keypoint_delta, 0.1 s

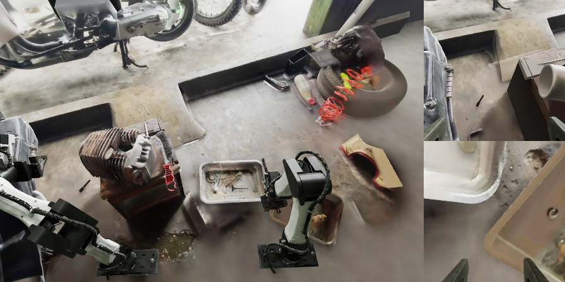R 283 1090 390, 14 98 17, 96 -17 22, 53. L -585 676 388, -4 56 83, 100 -3 6, 94. Camera 865, 0 83 56, 100 0 0

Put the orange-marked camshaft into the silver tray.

R530491506487498508502506474 L500500500
